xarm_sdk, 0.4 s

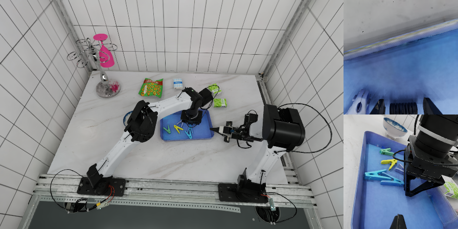R 285 -193 52, 26 95 -18, 87 -15 46, 0. L 345 -90 17, 14 -5 -99, -17 -98 2, 44. Camera -176 -15 833, 57 3 -82, 5 -100 -1
right.set_servo_cartesian([284.8, -192.9, 51.8, 111.5, -60.5, 145.6])
right.set_gripper_position(0)
left.set_servo_cartesian([344.7, -89.8, 16.7, 178.7, -8.1, -9.7])
left.set_gripper_position(396)

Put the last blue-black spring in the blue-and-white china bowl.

right.set_servo_cartesian([284.5, -194.6, 41.2, 117.5, -60.2, 139.4])
left.set_servo_cartesian([343.7, -89.6, 16.7, 178.7, -8.2, -9.7])
left.set_gripper_position(334)
